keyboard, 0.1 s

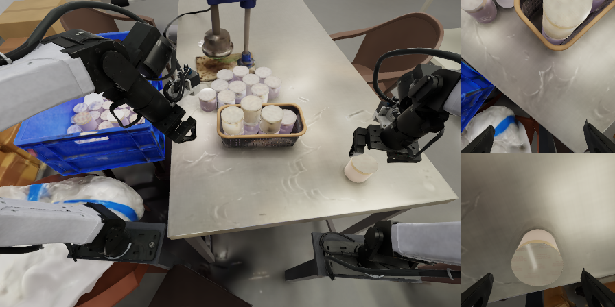R 357 470 295, 2 99 13, 98 0 -22, 91. L -139 389 340, 24 93 27, 75 0 -66, 91. Camera 562, -2 83 55, 100 3 0

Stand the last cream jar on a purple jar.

R> a1 f5 s1
